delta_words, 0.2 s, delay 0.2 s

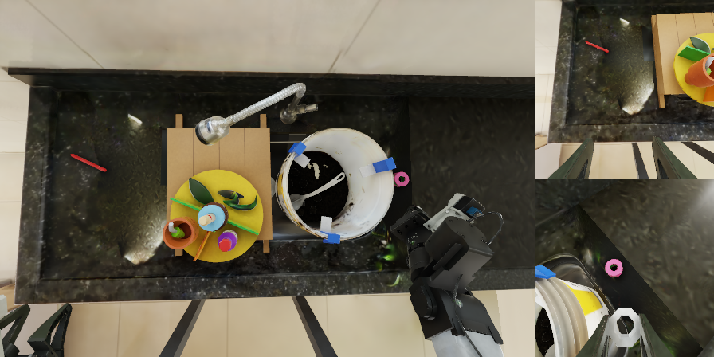R 374 554 -31, 42 75 52, 78 0 -63, 30. L -317 430 -173, 0 82 57, 100 0 -1, 60. Camera 692, 6 99 8, 100 -6 0

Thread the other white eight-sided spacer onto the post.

R left 69 up 65 tipaway 3 cw 2 tipright 1 close 30 L right 0 tipaway 0 close 1
